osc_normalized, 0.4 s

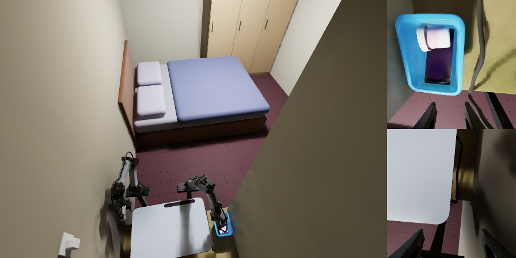R 223 -260 170, 32 6 -94, 18 -98 0, 71. L 268 453 -75, 6 12 -99, 7 -99 -12, 35. Camera 714 210 1604, -67 6 -74, 9 100 0

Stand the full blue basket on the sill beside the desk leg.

done
